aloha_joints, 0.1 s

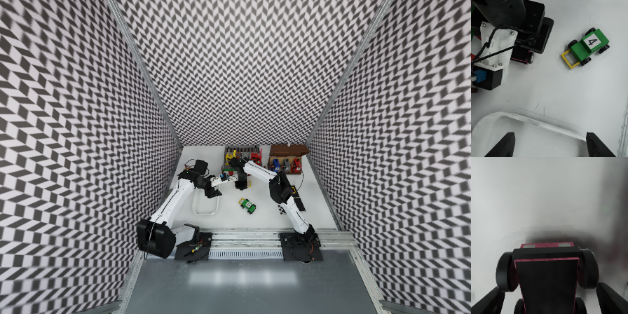R joints 44 139 121 -71 0 -46, 341 27 38, 2 1 -100, 100 0 2, 80. L joints -14 71 61 -62 29 56, 231 166 179, 14 -55 -83, -97 -26 0, 63. Camera -112 59 896, 63 1 -77, 0 -100 -1
[-0.246, 1.242, 1.073, -1.074, 0.502, 0.980, 0.60, 0.764, 2.418, 2.115, -1.236, 0.004, -0.798, 0.76]

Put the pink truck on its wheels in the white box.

[-0.246, 1.242, 1.073, -1.074, 0.502, 0.980, 0.61, 0.763, 2.422, 2.114, -1.242, 0.005, -0.799, 0.36]
